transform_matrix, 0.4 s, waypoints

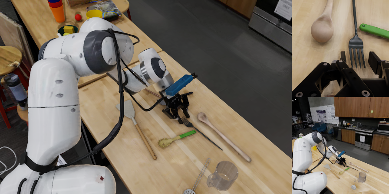R 573 55 16, 0 -72 -69, -100 0 0, 46. Camera -12 -292 919, 46 47 -75, 71 -71 0
matrix: 0.004 -1.000 -0.002 0.573 -0.695 -0.001 -0.719 0.055 0.719 0.004 -0.695 0.016; gripper: 0.046

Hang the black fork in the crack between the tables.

matrix: 0.004 -1.000 -0.003 0.572 -0.695 0.000 -0.719 0.055 0.719 0.005 -0.695 0.017; gripper: 0.042
